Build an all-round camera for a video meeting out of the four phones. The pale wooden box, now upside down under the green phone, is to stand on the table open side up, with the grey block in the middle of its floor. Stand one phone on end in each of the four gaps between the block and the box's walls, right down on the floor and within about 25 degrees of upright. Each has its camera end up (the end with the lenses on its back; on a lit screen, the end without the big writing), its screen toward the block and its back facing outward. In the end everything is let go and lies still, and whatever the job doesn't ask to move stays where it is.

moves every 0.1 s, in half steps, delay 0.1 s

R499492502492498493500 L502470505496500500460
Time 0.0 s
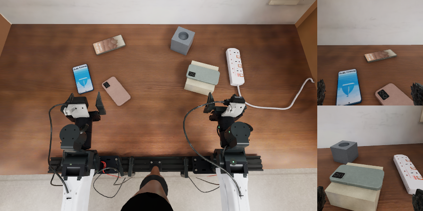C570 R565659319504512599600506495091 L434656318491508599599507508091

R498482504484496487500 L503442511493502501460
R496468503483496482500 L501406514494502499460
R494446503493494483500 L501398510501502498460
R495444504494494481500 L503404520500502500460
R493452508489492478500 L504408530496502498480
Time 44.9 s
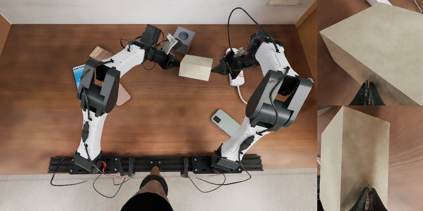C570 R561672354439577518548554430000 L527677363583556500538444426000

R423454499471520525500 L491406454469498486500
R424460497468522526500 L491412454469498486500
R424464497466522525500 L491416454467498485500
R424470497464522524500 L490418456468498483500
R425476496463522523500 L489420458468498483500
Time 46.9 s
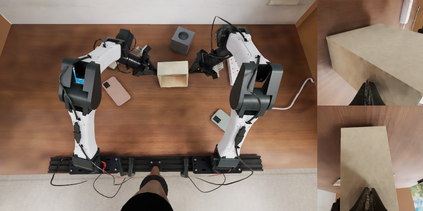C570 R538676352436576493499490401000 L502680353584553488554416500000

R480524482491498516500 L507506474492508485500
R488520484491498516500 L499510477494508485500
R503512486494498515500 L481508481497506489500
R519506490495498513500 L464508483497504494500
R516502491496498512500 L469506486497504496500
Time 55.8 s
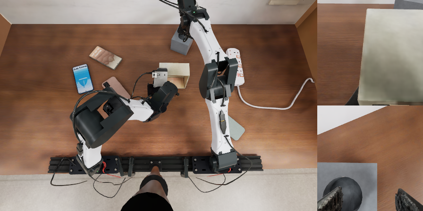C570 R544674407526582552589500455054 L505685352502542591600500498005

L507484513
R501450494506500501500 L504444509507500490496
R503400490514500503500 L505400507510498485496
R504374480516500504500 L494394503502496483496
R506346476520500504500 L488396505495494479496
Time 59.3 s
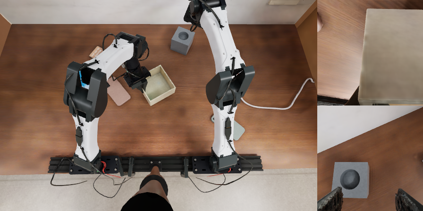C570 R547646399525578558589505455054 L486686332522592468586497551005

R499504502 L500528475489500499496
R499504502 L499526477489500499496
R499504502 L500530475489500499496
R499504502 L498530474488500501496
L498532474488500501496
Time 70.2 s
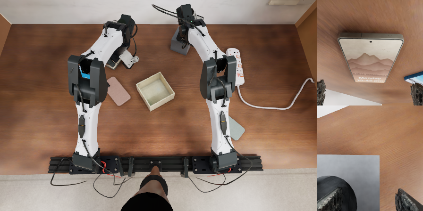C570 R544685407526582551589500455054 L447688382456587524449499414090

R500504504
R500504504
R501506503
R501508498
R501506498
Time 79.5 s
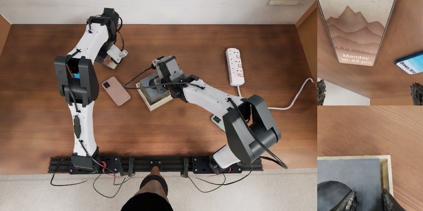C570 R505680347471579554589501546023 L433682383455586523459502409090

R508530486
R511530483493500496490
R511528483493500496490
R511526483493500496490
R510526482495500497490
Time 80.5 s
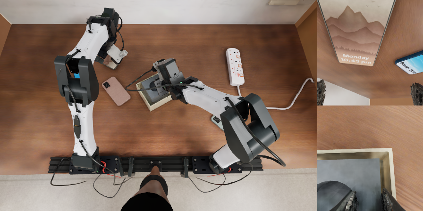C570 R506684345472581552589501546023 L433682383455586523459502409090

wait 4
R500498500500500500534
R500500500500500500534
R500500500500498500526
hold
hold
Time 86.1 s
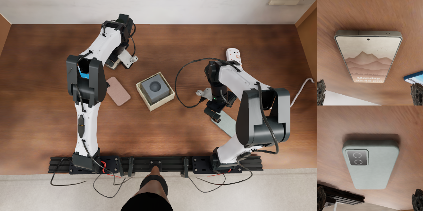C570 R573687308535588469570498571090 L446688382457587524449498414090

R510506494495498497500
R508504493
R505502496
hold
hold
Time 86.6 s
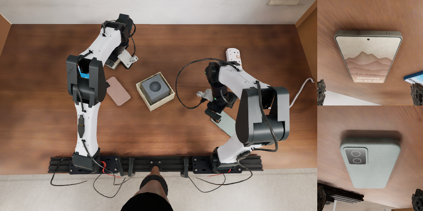C570 R574688307536587467569499572090 L446688382457587524449498414090

hold
hold
L499516502
L501532503
L500542500
L499546497
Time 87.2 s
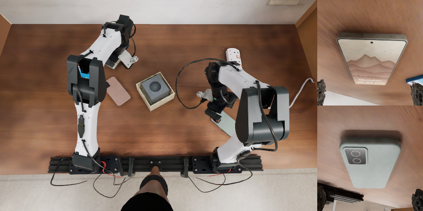C570 R574688307536587467569499572090 L446691383458587525449500414090

L498542495
L498526495
L499520497
L500518500
L498522499
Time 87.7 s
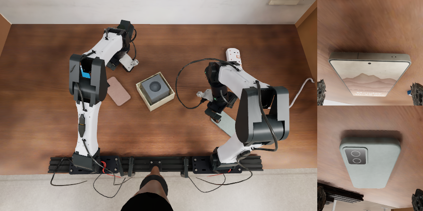C570 R574688307536587467569499572090 L446696383458587525449500414090

L497526496
L497526496
L499522497
L499514497
L498510499
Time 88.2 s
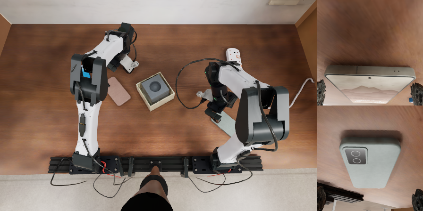C570 R574688307536587467569499572090 L446699382457587524449499414090

L498506499
L498506499
L498506499
L498506499
L498506499
L498504499
hold
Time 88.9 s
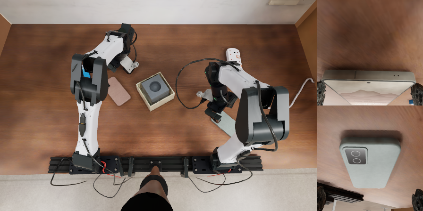C570 R574688307536587467569499572090 L446700382457587524449499414090

hold
hold
L500498500502500501460
L500498500502500501460
L500448513509500500460
L500400525518500501460
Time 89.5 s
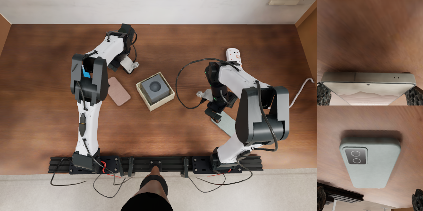C570 R574688307536587467569499572090 L446700382457587524449499414078

L506368522521498495460
L514338524527496492490
L515346531530496491490
L534362525536490481490
L552388510536486472490
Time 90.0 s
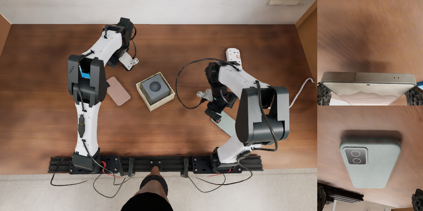C570 R574688307536587467569499572090 L447691382459588524450500413078

L567396502537484461490
L574394502538482455490
L573390508539480453490
L571386507538480450490
L569386503537480449490
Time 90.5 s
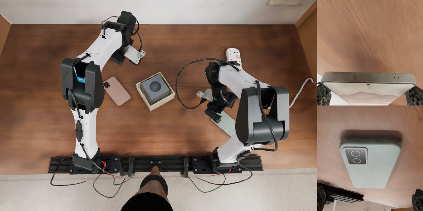C570 R574688307536587467569499572090 L459680382478590537462527411078

L569386499535480448490
L571384495533480447490
L572382493532482445490
L570380488529482443490
L569378485527482442490
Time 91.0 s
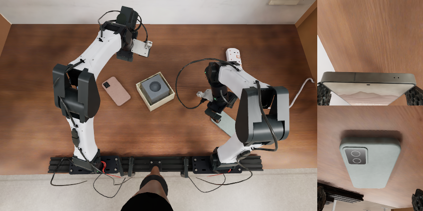C570 R574688307536587467569499572090 L470670381497588548481546414078

L570378481523484440490
L569378478522484439490
L569378474520486438490
L569378469518488437490
L567380464514490437490
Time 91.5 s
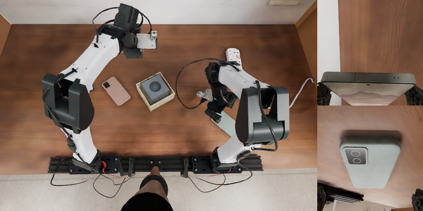C570 R574688307536587467569499572090 L482658378518580557506557418078

L568380459512490436490
L567380457510492435490
L565382451508494436490
L564384446503496436490
L563386443501498435490
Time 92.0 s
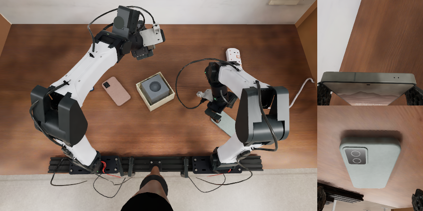C570 R574688307536587467569499572090 L495646371541568561533552421078

L561390438500500434490
L561392433497502435490
L558398427494506435490
L556400426491508436490
L553410419488510439490
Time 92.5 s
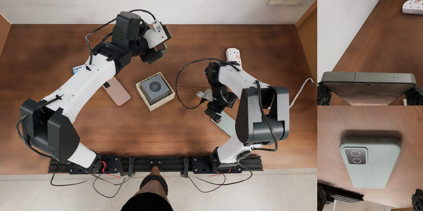C570 R574688307536587467569499572090 L505638362561552559549534420078

L550418416485512440490
L543438412481514442490
L531452417480514448490
L522456430483512459490
L512464452485508481490
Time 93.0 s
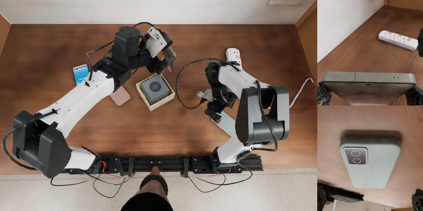C570 R574688307536587467569499572090 L512637350575540552553510416078

L505464471489506494490
L502464480495504502490
L504448493502504501490
L509436500508504498490
L511436506512502495490
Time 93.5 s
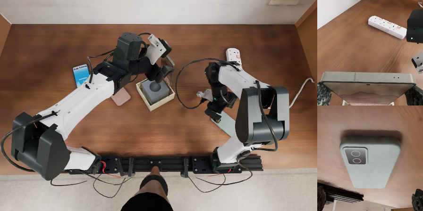C570 R574688307536587467569499572090 L511644345574551544552498415078

L510448503511502497490
L508456502508502498490
L508456502508504498490
L509450505512504495490
L511442506513504493490
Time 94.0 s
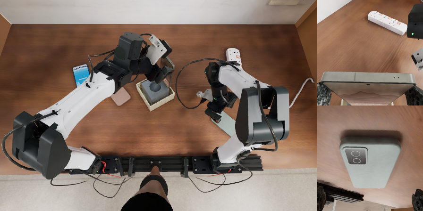C570 R574688307536587467569499572090 L511646344573554542552497415078

L511440506514502492490
L511438506514502492490
L511438506514502492490
L511438506514502492490
L509446505513502493490
L504460500510502494490
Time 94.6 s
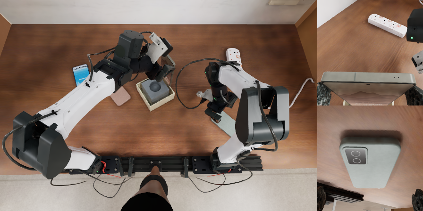C570 R574688307536587467569499572090 L512643345573552543552498415078

L502474496506502497490
L500480496505502496490
L500480496
L501484498
L501490498
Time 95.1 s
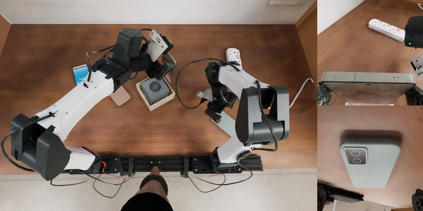C570 R574688307536587467569499572090 L512639345574550545552500414078

hold
hold
hold
hold
hold
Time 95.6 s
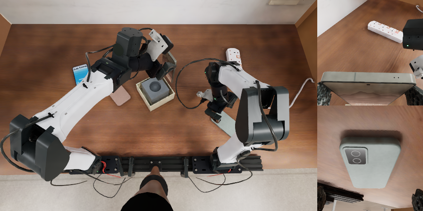C570 R574688307536587467569499572090 L512638345575549544551500414078

hold
L496516498499500502490
L496528495496500503490
L493538492495500504490
L491550488493500505490
L490556485490500506490
L492558486489500508490
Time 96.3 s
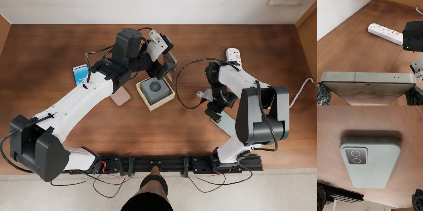C570 R574688307536587467569499572090 L513638345576547545550501414078

L492554486490500506490
L493550487490500506490
L495546493494500503490
L498540499497500501490
L497542496
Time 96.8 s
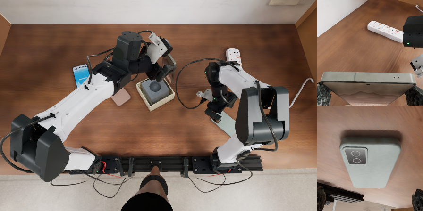C570 R574688307536587467569499572090 L513640345576546545550502414078

L495546493491500504490
L493550492489500508490
L493548492490500506490
L495546493490500506490
L493548492490500506490
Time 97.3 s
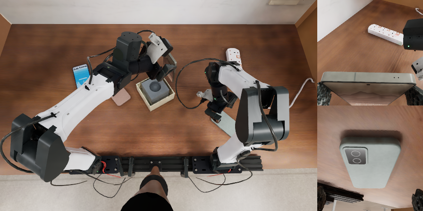C570 R574688307536587467569499572090 L513641345577545545550502413078

L494538494490500506490
L496528498493500505490
L497518501
L499516502
L499514502
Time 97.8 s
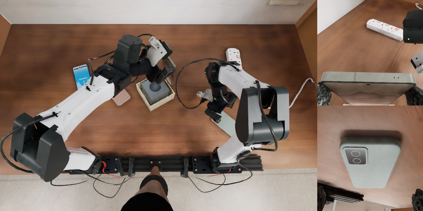C570 R574688307536587467569499572090 L512644344576548544550501413078

L499510502
hold
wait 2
L499506502
L497510501
L497518501
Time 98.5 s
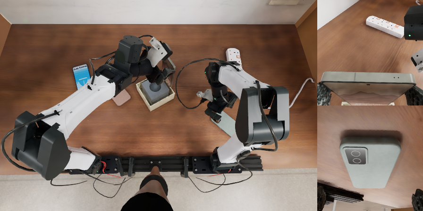C570 R574688307536587467569499572090 L512646344575550543550500413078

L497522501
L496522500
L492522498
L493520501
L496516503
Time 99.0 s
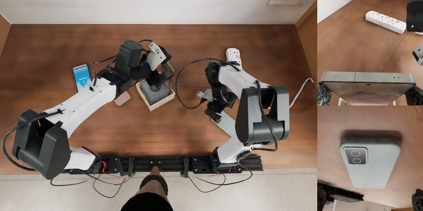C570 R574688307536587467569499572090 L511651343575551543550499413078

L501518503
L501524503
L501536503
L501542503
L500532500
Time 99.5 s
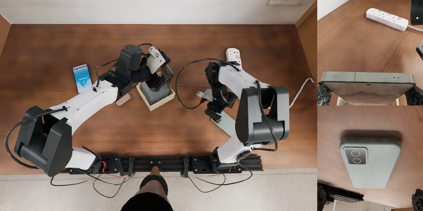C570 R574688307536587467569499572090 L511657344575550543550500413078

L498530499
L499522502
L501524503
L500524500
L500520500
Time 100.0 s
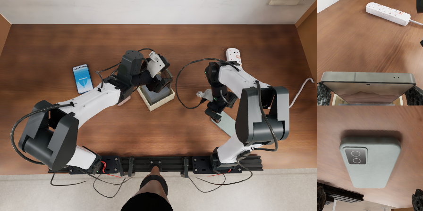C570 R574688307536587467569499572090 L511664343575550543550500413078

L499516502
L501514503
L499514502
L500512500
L500506500
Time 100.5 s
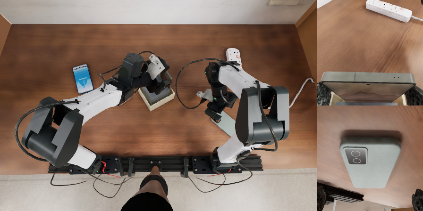C570 R574688307536587467569499572090 L511667343575550543550500413078

hold
hold
hold
hold
hold
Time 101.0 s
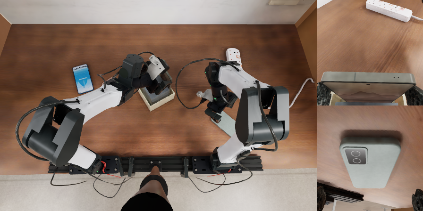C570 R574688307536587467569499572090 L511667343575550543550500413078

hold
L499500502500498500514
L499500502500498500514
L499500502500498500512
L498504499
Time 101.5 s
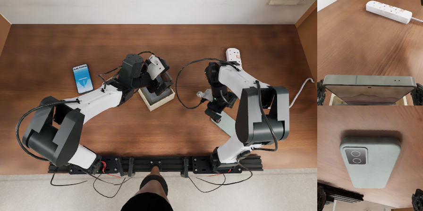C570 R574688307536587467569499572090 L511667344576549544550501413090

L498504499
L498504499
L485472490503498499500
L473442483505498498500
L466408484509500496500
L469386490515500492500
L457426499509494496500
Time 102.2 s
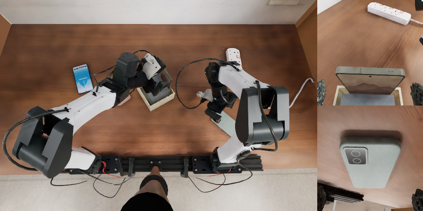C570 R574688307536587467569499572090 L506659341575549545551500414090

L442458510504486500500
L451478510502486501500
L449496518501480503500
L440514527498474504500
L435522531495470504500
